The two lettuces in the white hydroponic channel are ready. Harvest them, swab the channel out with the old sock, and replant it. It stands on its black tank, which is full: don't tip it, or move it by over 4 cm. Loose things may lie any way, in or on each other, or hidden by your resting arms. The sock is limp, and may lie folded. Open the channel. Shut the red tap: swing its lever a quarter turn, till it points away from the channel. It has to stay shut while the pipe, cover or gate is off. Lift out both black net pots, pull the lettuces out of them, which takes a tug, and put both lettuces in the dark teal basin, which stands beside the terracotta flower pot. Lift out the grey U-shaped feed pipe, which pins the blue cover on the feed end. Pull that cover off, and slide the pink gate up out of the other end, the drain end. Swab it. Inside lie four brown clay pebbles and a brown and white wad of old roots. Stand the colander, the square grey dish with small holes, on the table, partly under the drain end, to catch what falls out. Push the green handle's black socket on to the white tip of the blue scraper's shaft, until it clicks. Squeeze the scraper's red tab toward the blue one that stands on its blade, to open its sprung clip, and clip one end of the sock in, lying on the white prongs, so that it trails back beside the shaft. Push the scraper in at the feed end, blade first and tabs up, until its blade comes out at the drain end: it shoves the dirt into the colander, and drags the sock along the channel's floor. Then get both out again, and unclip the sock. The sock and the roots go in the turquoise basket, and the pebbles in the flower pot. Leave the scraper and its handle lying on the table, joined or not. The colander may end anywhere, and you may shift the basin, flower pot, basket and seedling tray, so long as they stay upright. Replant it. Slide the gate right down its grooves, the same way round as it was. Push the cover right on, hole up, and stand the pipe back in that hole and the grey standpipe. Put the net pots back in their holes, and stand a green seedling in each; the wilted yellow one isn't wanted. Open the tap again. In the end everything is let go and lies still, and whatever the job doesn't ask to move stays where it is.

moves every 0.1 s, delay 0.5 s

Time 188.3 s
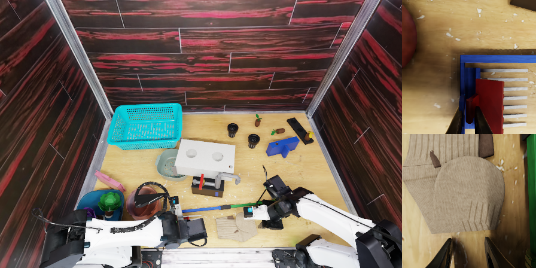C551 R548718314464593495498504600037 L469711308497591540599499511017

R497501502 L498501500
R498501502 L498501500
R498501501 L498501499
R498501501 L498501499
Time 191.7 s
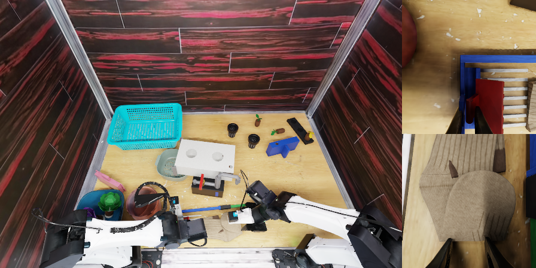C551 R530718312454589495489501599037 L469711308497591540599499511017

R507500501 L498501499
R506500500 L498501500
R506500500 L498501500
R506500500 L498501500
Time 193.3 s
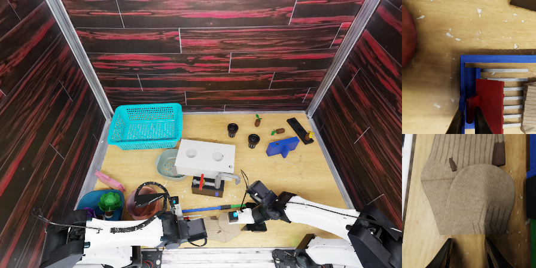C551 R531718312454589494489501599037 L469711308497591540599499511017

R489495504500504498500 L498501499
R481495505500505502500 L498501499
R476495506500505503500 L498501499
R472495506501504504500 L498501500
R470496507501503505500 L498501500
R469496506501503506500 L498501500
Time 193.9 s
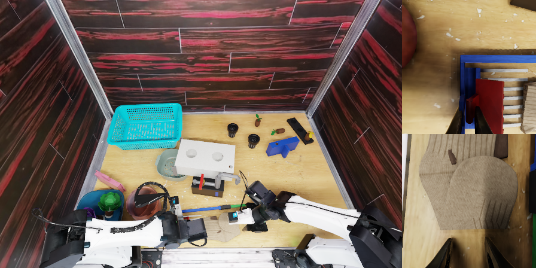C551 R532718312459591495490501600037 L469711308497591540599499511017

R470496506501502506500 L498501499
R469496505501502507500 L498501499
R469496505501501507500 L498501499
R500500500500500500500 L498501500
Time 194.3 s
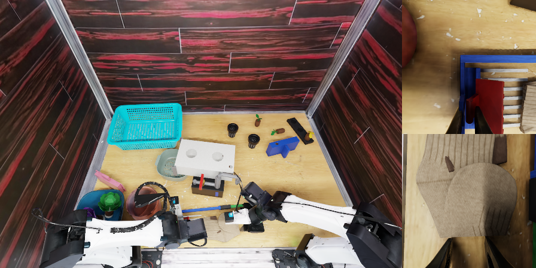C551 R529718312462592496493502600037 L469711308497591540599499511017

R500500500 L498501500
R503500499 L498501500
L498501499
L498501499
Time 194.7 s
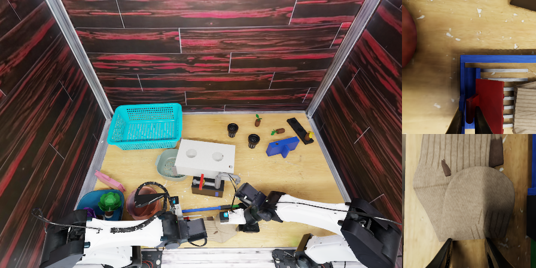C551 R526718312462592496494501600037 L469711308497591540599499511017

L498501499
L498501500
L498501500
L498501500
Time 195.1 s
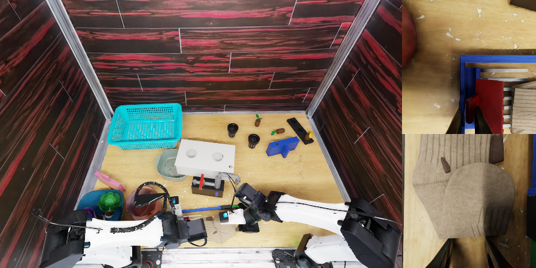C551 R526718312463593497494501600037 L469711308497591540599499511017

L498501499
L498501499
R496498500500500506500 L498501499
R493496501500500510500 L498500500
R492496500499500514500 L501500500
R492495500499500515500 L504500500
R494496500499500513500 L509500500
R496498499499500511500 L511500501
R496498499499499508500 L513501501
R496498499500498506500 L514501500
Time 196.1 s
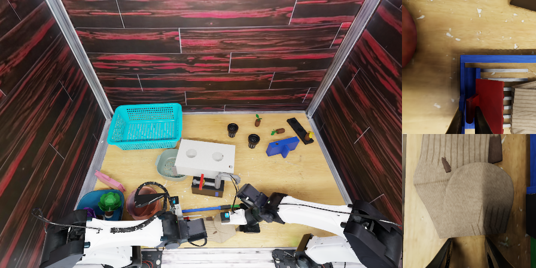C551 R526718312459591498495500600037 L469711308497591540599499511017

R496498499500498503500 L515501500
R496498499500498503500 L516501500
R496498499500498502500 L516501499
R496498499 L516501499
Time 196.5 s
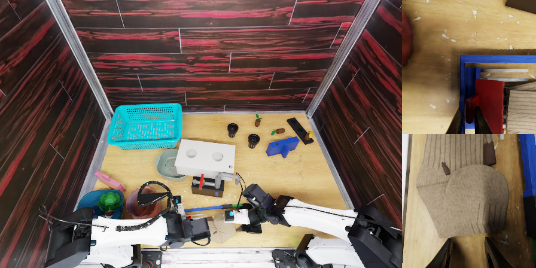C551 R526718312449586498498501600037 L472711309495591540599500511017

R496498499 L514501498
R496498500 L513501498
R497498500 L509501498
R497499501 L506501497
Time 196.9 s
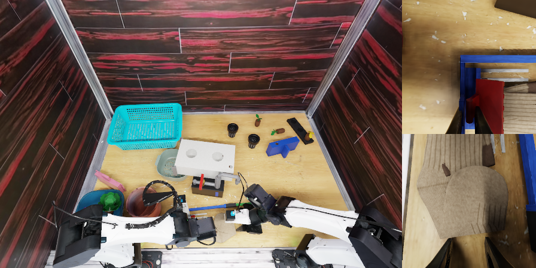C551 R526718312448585498498501600037 L476711310495591541599500512017

R498499501 L504501497
R498499502 L504501497
R498499502 L504501497
R498499502 L504501497
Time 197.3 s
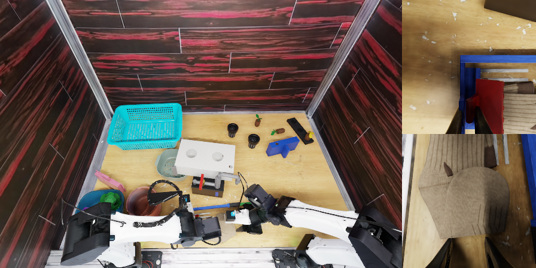C551 R526718311447585497497502600037 L479711310495591541599500512017

R499499502 L504501497
R499499503 L504501497
R499499502 L504501497
R499499502 L504501497
R500499502 L503501497
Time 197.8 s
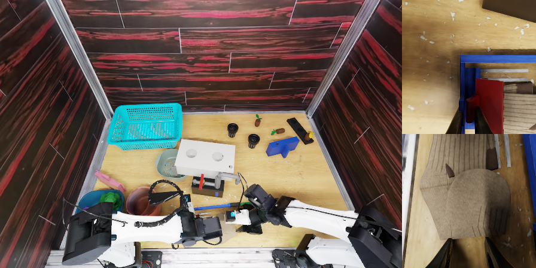C551 R526718311447585496496502600037 L480711310495591541599500512017

R500499502 L503501497
R500499502 L504501497
L504501497
R500499501 L504501497
R499499501 L504501497
L503501497
L503501497
L503501497
L505501497498504500490
L505501496498506500490
L506501495499508500490
L507501495499509500490
L506501494498510501490
L505501494498510501490
L503501493498510501490
L502501493498509501490
